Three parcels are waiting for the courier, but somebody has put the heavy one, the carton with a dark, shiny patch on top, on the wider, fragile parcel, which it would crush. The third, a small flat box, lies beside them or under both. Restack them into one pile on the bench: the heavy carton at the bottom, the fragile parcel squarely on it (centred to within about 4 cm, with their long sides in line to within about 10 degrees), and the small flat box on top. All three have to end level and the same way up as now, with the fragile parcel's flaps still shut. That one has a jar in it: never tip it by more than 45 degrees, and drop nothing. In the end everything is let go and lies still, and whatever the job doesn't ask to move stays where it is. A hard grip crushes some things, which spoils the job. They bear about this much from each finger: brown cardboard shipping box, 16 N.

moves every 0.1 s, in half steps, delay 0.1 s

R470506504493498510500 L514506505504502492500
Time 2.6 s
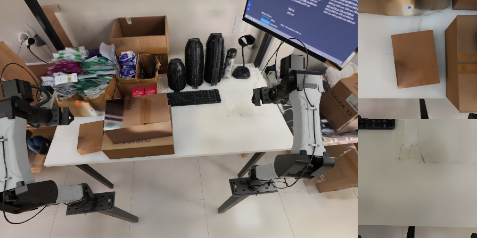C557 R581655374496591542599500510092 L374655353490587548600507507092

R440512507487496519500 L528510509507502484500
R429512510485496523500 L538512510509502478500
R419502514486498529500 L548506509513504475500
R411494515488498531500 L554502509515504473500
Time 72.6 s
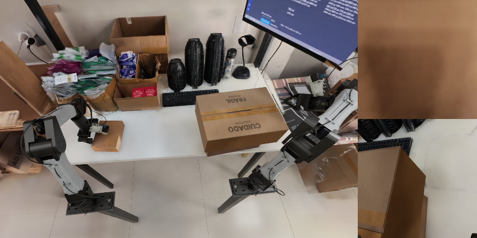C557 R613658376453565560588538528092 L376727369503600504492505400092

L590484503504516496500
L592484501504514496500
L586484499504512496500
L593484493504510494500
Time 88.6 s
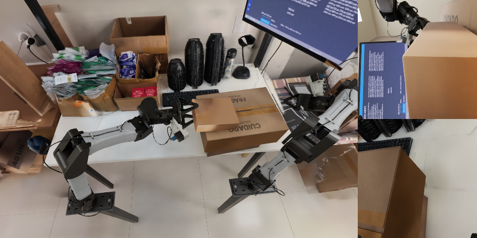C557 R612658376453565560588538528092 L517651354599489507510599508091

L506550504493498510500
L504524500496500506500
L502516500
L474510495
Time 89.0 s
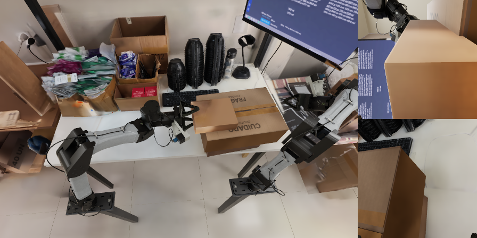C557 R612658376453565560588538528092 L518656354599493509507600506091

L448500491
L427480486499500514500
L413438487503500520500
L432400490509502524500
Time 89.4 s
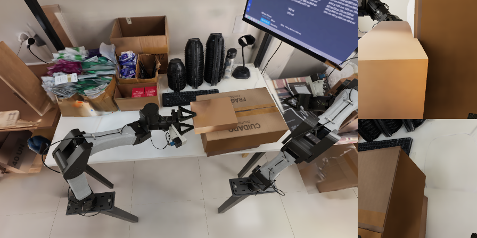C557 R612658376453565560588538528092 L512664352599505510495600498091

L464386496513504525500
L512374505519506519500
L537372512521506513500
L555406519518496509500
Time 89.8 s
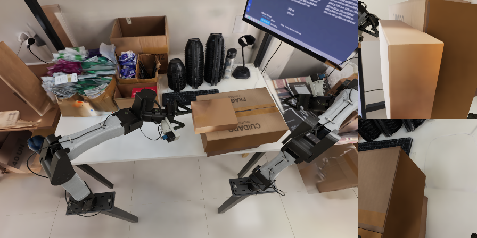C557 R612658376453565560588538528092 L508652352596528508472596495091

L563456517512486509500
L565480519508478504500
L567476524506474500500
L571468528504470496500
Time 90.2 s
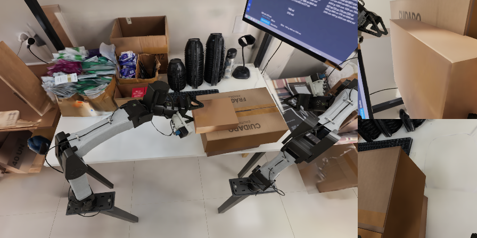C557 R612658376453565560588538528092 L519651354593534515466594498091

L577468526500468494500
L575470524500476494500
L573472524498484494500
L565470523500490492500
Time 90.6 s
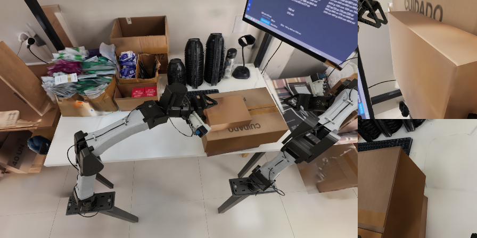C557 R612658376453565560588538528092 L533650357590535526465594495091

L561470519500494492500
L542470510500496492500
L528468505501498490500
L486460497501500490500
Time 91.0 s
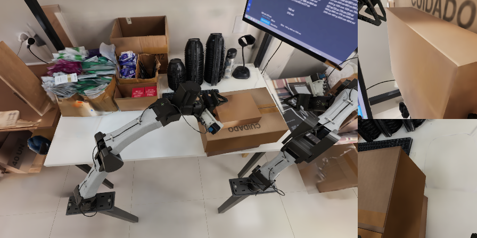C557 R612658376453565560588538528092 L541651360589535528465593494091

L456452492501500490500
L451452487500500492500
L443422483503502490500
L443416489503502488500
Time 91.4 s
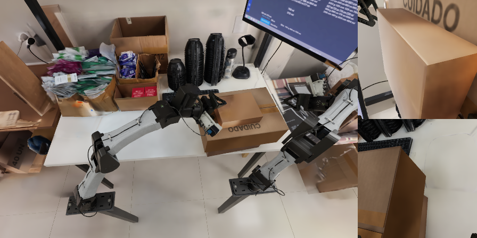C557 R612658376453565560588538528092 L538653358589537528464593493091

L442418493503502488500
L446420495503502488500
L452424495505502488500
L456430494505502488500
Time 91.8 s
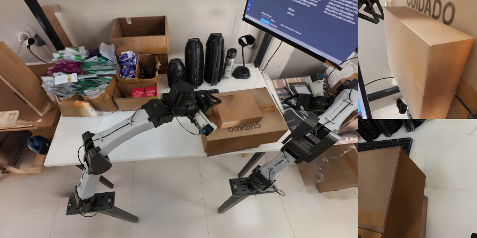C557 R612658376453565560588538528092 L533649357589537528464593492091

L460434494505504488500
L462432496505504488500
L460430496505504488500
L460430496505502488500
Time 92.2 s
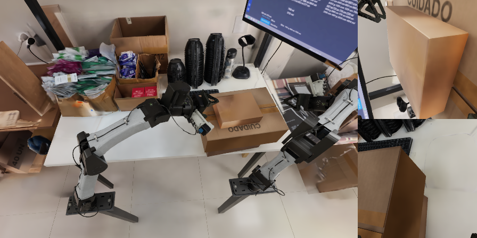C557 R612658376453565560588538528092 L530648357589537528464593492091

L464434494505502488500
L470438494503502490500
L474442497503502490500
L476444497503502490500
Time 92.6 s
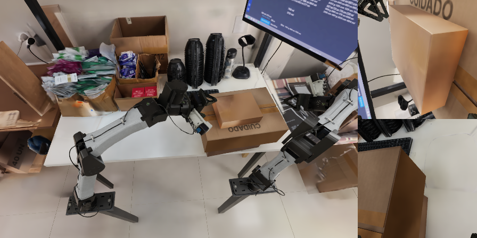C557 R612658376453565560588538528092 L528647356589537528464593492091

L476440499505502488500
L476440499505502488500
L478444497505502488500
L486458495502502492500
